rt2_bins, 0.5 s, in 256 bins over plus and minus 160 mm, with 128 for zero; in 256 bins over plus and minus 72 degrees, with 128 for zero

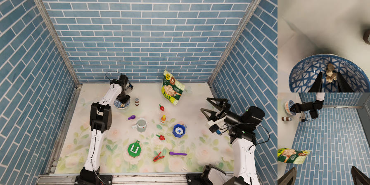R 279 -276 333, 63 78 -2, -2 3 100, 91. L 511 167 47, 19 -4 -98, -58 -81 -8, 26. Camera -112 71 916, 63 -2 -77, -2 -100 1

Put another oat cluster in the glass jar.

0 128 128 128 128 128 128 0 128 128 127 128 128 128 179
